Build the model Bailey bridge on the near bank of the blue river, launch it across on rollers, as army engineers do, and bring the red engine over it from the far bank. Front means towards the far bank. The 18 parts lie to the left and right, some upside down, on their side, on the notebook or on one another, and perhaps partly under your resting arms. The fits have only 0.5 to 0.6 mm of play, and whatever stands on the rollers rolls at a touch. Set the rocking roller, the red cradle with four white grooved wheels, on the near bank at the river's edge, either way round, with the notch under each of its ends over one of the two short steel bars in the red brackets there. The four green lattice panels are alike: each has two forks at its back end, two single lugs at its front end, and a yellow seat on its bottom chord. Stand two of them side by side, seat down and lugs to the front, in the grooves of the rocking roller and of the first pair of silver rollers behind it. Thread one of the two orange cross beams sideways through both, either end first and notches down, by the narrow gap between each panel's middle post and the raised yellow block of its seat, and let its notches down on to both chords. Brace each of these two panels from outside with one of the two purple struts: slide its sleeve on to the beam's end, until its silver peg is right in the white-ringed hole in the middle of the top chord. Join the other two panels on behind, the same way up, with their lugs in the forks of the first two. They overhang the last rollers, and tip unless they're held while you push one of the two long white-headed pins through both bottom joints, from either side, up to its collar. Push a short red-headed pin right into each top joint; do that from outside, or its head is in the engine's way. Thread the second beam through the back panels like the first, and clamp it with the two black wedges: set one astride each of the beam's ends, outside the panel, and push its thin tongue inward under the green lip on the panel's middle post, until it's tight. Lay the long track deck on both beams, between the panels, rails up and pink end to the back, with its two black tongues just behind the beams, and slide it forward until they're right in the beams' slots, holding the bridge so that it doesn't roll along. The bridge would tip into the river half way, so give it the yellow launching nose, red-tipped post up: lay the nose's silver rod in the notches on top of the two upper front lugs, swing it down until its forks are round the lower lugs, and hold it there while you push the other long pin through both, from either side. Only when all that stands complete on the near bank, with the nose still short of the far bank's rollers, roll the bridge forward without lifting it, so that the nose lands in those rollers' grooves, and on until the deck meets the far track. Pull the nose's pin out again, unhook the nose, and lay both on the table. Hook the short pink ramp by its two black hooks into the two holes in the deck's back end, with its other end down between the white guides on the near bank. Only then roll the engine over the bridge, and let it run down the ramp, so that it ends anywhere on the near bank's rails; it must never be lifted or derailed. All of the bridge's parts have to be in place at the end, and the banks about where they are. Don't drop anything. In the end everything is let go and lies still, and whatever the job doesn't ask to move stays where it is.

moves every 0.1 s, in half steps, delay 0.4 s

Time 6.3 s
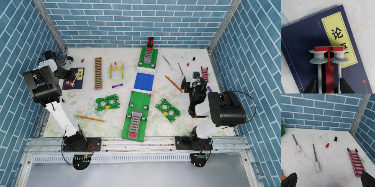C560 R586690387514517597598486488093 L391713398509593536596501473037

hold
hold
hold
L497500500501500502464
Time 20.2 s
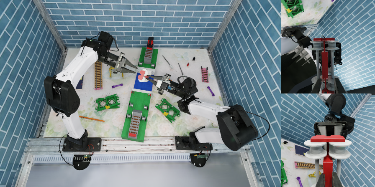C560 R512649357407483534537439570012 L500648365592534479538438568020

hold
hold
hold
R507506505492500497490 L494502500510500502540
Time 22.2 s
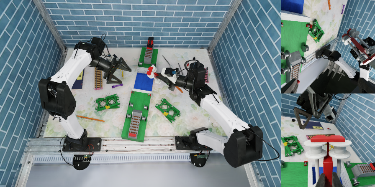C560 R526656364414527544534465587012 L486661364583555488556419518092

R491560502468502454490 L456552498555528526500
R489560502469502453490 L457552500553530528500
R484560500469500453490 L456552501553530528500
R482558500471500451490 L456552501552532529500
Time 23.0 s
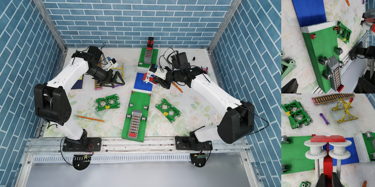C560 R522672368438572531528484595012 L476677361569572495568433469092

R461554489473498454490 L460552503546536531500
R461546489479498460490 L460552503545538533500
R463540485481498466490 L461550504543538531500
R470534487486498475490 L463550506542538533500
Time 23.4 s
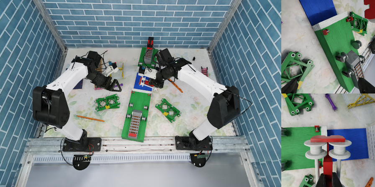C560 R516681369456588519522490597012 L471685359560580498567448447092

R472528492491500481490 L464550505542540533500
R483522493494500487490 L474532507532530525500
R490522495495500491490 L477528507530528525500
R495524494495500494490 L481526509528526523500
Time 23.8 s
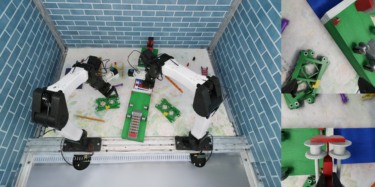C560 R508687368472595511518494598012 L466693358551586502561466429092

R493526495495498494490 L481530503525526523500
R493530492493498495490 L483526502523524523500
R493534492493498495490 L483520505521520521500
R493534492493498495490 L486518505520518520500
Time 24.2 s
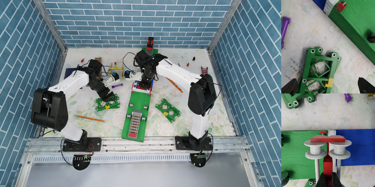C560 R506689368476597510518495598012 L463699358543590505552480417092

R495536491493498495490 L486520502519518518500
R495534491493498495490 L489514502516514515500
R496534490493498495490 L490512501513512515500
R498534489492498494490 L492512499512510514500
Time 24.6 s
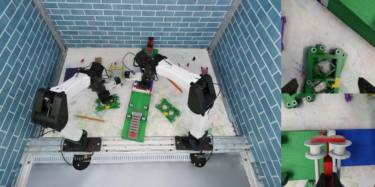C560 R506690368477597510518495598012 L461703358537593507543490410092

R498532489493498495490 L490510498511508512500
R496528490493498495490 L490508498508504509500
R496526490493498495490 L492504499508502509500
R495520491493498495490 L493502501507502508500
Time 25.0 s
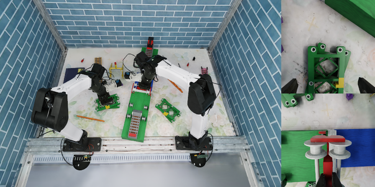C560 R506692368477597509518495598012 L461705358533594508537495407092

R495522491493498495490 L492502499507502508500
R495522491493498495490 L492502499507500508500
R495518491495498497490 L494502500505500506500
R496508493 L496498501
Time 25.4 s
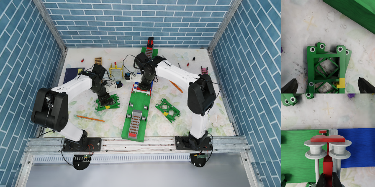C560 R506693368477597509518495598012 L460706357532594508535497406092

R499500496 L497498503
hold
hold
hold
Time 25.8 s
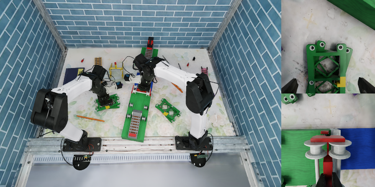C560 R506696367479598507518497598012 L460707357529595510534499406092

hold
R499500496 L503506503
R499500493497500500490 L505512506503498497500
R498502494 L507526508
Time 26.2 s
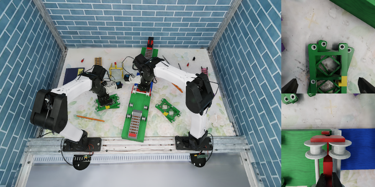C560 R506696367479598507518497598012 L459707357529595511534501406092

R496502495 L507536505
R496502498 L508528506
R496502498 L508530506
R496500501 L507532505
R496500501 L504534502
R496498501 L503532500494498500500
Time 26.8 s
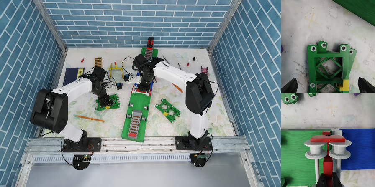C560 R506696367479598506518497598012 L460709358529595513534502406092

R496496501 L504528502
R497496503 L504524502
R498496501 L504524499
L503524497
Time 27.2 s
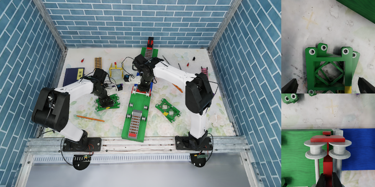C560 R506697367480598506518498598012 L460713358530595514534503406092

L505524496493500501500
L503522495493500501500
L503518495493500501500
L502514496
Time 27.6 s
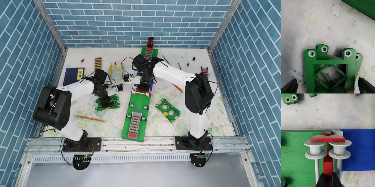C560 R505696367479598506518498598012 L460715358530595514534503406092

L502512496
L502512496
L502512496
L502512496
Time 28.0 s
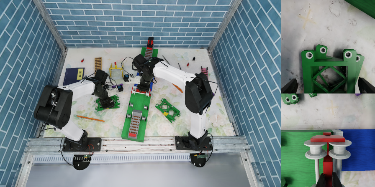C560 R505696367479598506518498598012 L460716358529595513534502406092

L503510497
L502504499
hold
hold
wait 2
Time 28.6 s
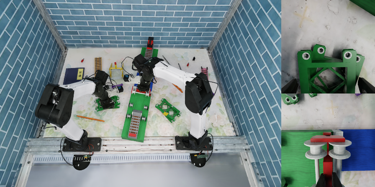C560 R505696367479598506518498598012 L460718357529595511534500406092

R500500500 L501498502502500499460
R500502500 L501498502502500499460
R500506500499498498490 L501498502502500499460
R502510499 L501498502502500499460
R502514499497500497490 L501498502502500499460
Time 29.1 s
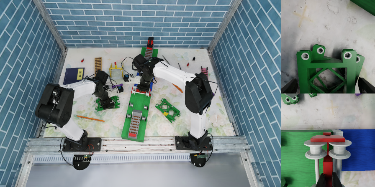C560 R505696367479598506518498598012 L460718357529595511534500406085

R502518499496500495490
R503522497496500495490
R503524497495498494490
R502524499495498494490
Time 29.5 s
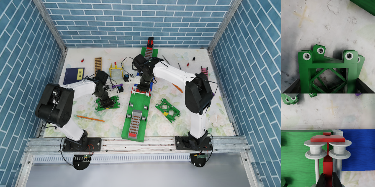C560 R505696367479598506518498598012 L460718357529595511534500406078

R502524499495498494490
R502524499496500495490
R503522497
R502516499
R502516499
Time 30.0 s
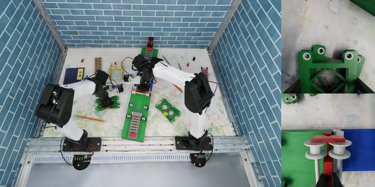C560 R505697367480598505518499598012 L461718358529595511534500406078

R502516499
R502516499
R502514499
R502512499
R502506499
R502504499
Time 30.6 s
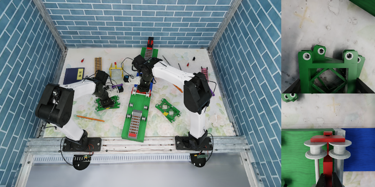C560 R506698366481598503518500598012 L461718358529595511534501406078

R500504497
hold
hold
hold
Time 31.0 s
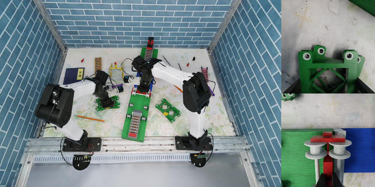C560 R506700366482598503518500598012 L461718358529595511534501406078

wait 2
R500502497499498498514
R500502497499498498509
R502502499499500498507
hold
R501494502
R501494502
R500494503
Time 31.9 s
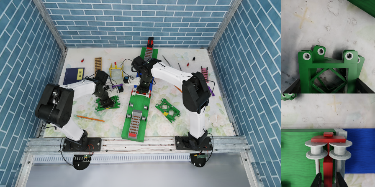C560 R505701366482598503517500599021 L461718358529595511534501406078

R501492504
R501492504
R503490503
R505486503
R510476502
R513466499500500500500
R513446499
R511428501
R508424506504500505500
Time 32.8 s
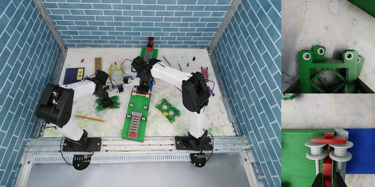C560 R505701366483598502517501599021 L461718358529595511534501406078

R510428505505502506500
R510444505505500506500
R508458501504500505500
R507466502504500505500
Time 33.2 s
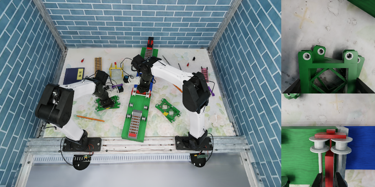C560 R506697365484599501517502598021 L461718358529595511534501406078

R504470505504500505500
R502468506505500506500
R502468506507500505500
R501472504507500505500
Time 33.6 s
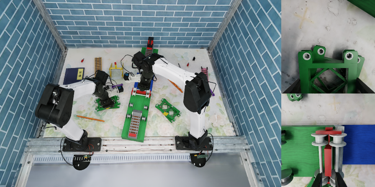C560 R507693366484599501518502598020 L461718358529595511534501406078

R500480503504498505500
R500490503
hold
R500506500
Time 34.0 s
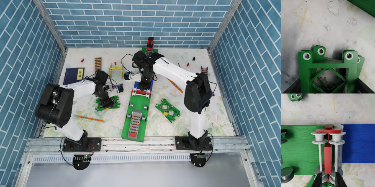C560 R507691366483598502518501598020 L461718358529595511534501406078

R499506498
R499506498
R499506498
R499506498
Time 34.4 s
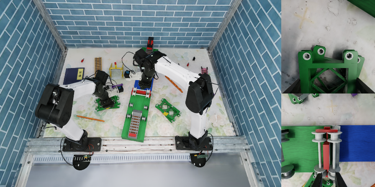C560 R507688366481598504517500598020 L461718358529595511534501406078

R499506498
R500506500
R500506500
R500506500
R504496502501506502500 L496492495496500501490
R508486503502512506500 L492482488493500501490
R535468504504526510500 L492458491
R559450507506536516500 L495434497500502497490
R576438508510542521500 L494422508505504493490
R579438511511542522500 L491422508505508490490
R568452507509536519500 L490434504502510490490
R568464507507534518500 L490432504505514488490
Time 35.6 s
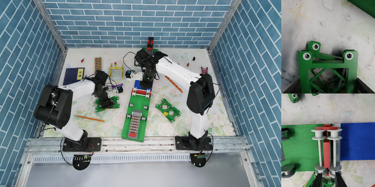C560 R510688366480598504522501598020 L460715355528596508534498406078

R570470508506532516500 L493426504511518482490
R575472506507532518500 L494416508514520480490
R577468509510532518500 L499416511519522476490
R576468508512532516500 L505418512520524474490
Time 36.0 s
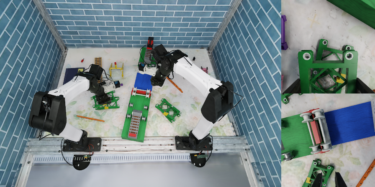C560 R524678367473595514541499591020 L458704357532594512533501406078

R575470509512530516500 L509424511520524474490
R576474508513530515500 L515428508522526473490
R577478509513532515500 L519432510524526473490
R572480509513530515500 L522436510524526473490
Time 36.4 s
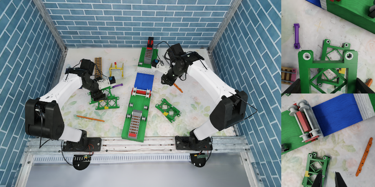C560 R538674368470593521556499583020 L455692359541590517528505404078

R574484512516530515500 L526436512529528472490
R576486514517532517500 L529432515533530468490
R553490512513524512500 L525444513529526475490
R540494513515522511500 L530444513532528472490
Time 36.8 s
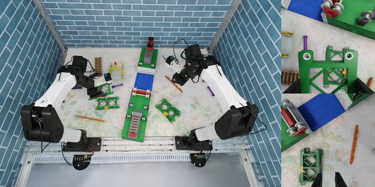C560 R552671368469590531569499572020 L455684359552583520520511403078

R533502514515520511500 L535442512535530470490
R528510508511520509500 L539442511539534466490
R522508507509518508500 L540442510542534466490
R508498509510510505500 L548450506542536466490
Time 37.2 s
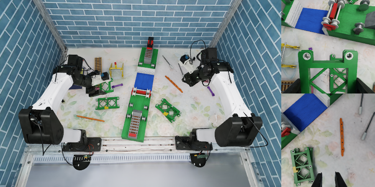C560 R564669369470586542580500559020 L458677360563574522511520403078

R504496510507508505500 L551458501542538466490
R502492511507506505500 L552462499542538466490
R501494510505504503500 L552464499542538466490
R502494509505504503500 L557466498545540466490
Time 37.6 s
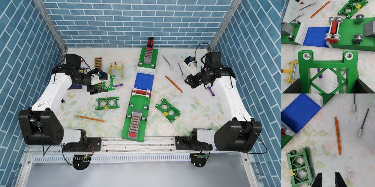C560 R568672368471584546585501553020 L462671361575562524502534406078

R502496509505504503500 L556470497545540466490
R501496507504504502500 L556474497543540467490
R501498504 L557480498543538467490
L557484498542538469490
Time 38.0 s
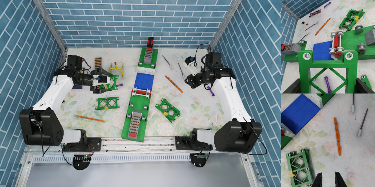C560 R568672369470583547585501553020 L468668360586548521493549413078

L557488495542538469490
L556488497543538467490
L556490494545538469490
L554494492543536470490
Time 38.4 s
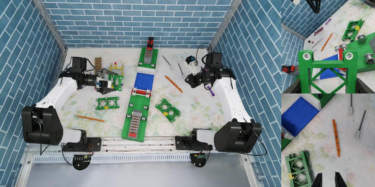C560 R569671370470582549586501551020 L476666359594533513487566426078

L554494492543534473490
L553498491540534473490
L550498491539532474490
L547502490537530476490
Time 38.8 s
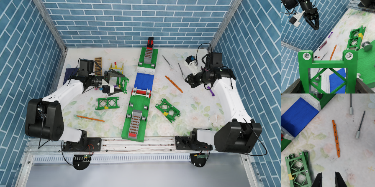C560 R569671370470582549586501551020 L484667357598520501485580442078

L546504489537530478490
L546506486537528478490
L546508486535528480490
L548514485538526480490
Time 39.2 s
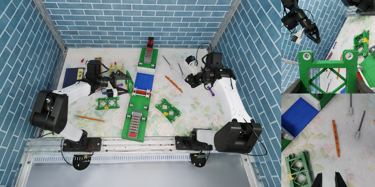C560 R569671370470582549586501551020 L492669356599510488486590458078

L548518485538526480490
L552524484538526480490
L555528484540526479490
L555528487537524481490
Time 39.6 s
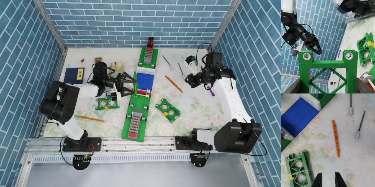C560 R569671370470582549586501551020 L499671354597503476490596474078

L549526486532520482490
L533518492525514486490
L526520496518508490490
L523524499512506492490
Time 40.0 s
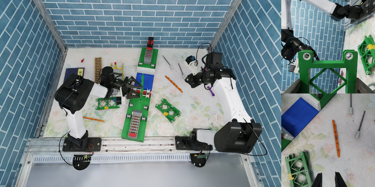C560 R569671370470582549586501551020 L507677350593500462495599489078

L520522501509502495490
L515526502
L511528506
L509528508
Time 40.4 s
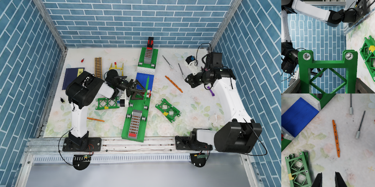C560 R569671370470582549586501551020 L512680348589500454500600501078

L509534508
L509534508
L509534508
L508532506
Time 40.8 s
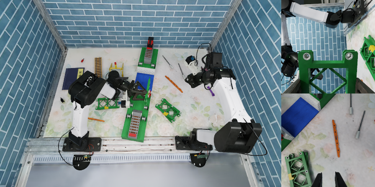C560 R569671370470582549586500551020 L513682347588500452502600504078

L508528506498498501490
L508522506
L508518506
L508516506
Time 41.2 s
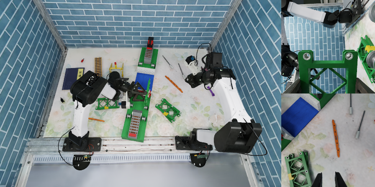C560 R569671370471582549586500551020 L513685347588500452502600503078

L508514506
L508512506
L507510505
L507510505
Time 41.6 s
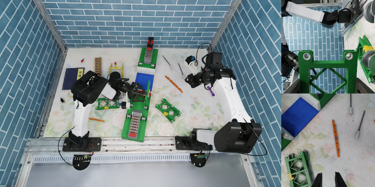C560 R569671370471582549586500551020 L513687348588500452501600503078

L504508505
L504504505
L503504503
L503504503
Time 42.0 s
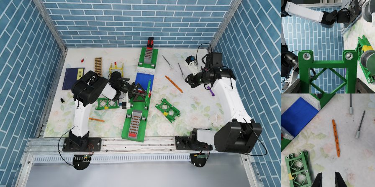C560 R569671370471582549586500551020 L514688348588500452501600503078

L503504503
L503504503
L501504504
L501504504
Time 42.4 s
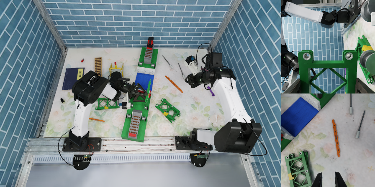C560 R569671370471582549586500551020 L514688348588500452502600504078

L501502504
L501502504
L501502504
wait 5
L500504506
L499506508497496500490
L499506508
L499510508494496502490
L499508508494496502490
L499510508493496504490
L499510508493496504490
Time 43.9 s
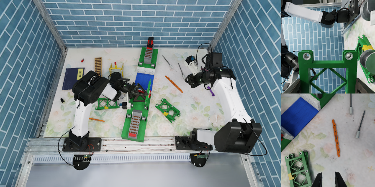C560 R569671370471582549586500551020 L514688348588500452502600505078

L501508507493498504490
L501510507493498504490
L501508507493498504490
L499510508493496504490
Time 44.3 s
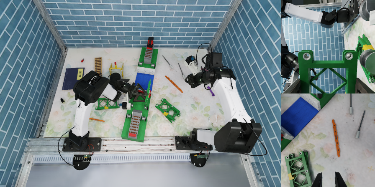C560 R569671370471582549586500551020 L514688348588500452503600506078

L499510508493496504490
L501510507493498504490
L501510507493498504490
L501510507493498504490
L498510507493496504490
